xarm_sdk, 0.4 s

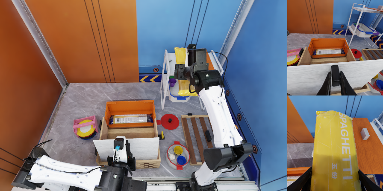R 437 -250 409, 85 -1 -53, -2 -100 -1, 76. L 121 24 269, 95 -11 -31, -9 -99 7, 17. Camera -140 -52 891, 65 0 -76, -1 -100 -1
right.set_servo_cartesian([437.0, -250.3, 409.5, -178.6, -57.9, -2.5])
right.set_gripper_position(664)
left.set_servo_cartesian([121.2, 23.8, 269.0, 167.5, -71.6, 6.8])
left.set_gripper_position(145)

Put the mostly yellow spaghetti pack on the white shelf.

right.set_servo_cartesian([491.6, -251.8, 401.7, -179.7, -58.9, -0.6])
right.set_gripper_position(316)
left.set_servo_cartesian([121.3, 23.9, 269.0, 167.6, -71.7, 6.7])
left.set_gripper_position(96)
